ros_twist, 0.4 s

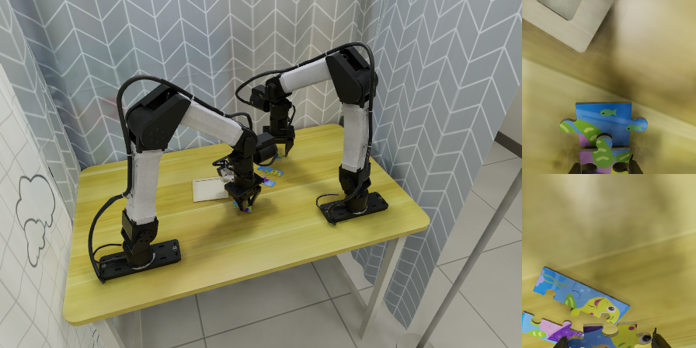R 259 -160 66, -1 0 -100, -29 -96 1, 49. L 103 -3 18, 2 -3 -100, 43 -90 3, 28. Camera -637 188 752, 74 -24 -63, -31 -95 0

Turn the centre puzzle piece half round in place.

right_twist: {linear: {x: 0.000, y: 0.000, z: 0.000}, angular: {x: 0.00, y: 0.00, z: 0.00}}
right_gripper: {position: 0.047}
left_twist: {linear: {x: 0.001, y: 0.001, z: 0.000}, angular: {x: -0.01, y: 0.00, z: 0.00}}
left_gripper: {position: 0.026}
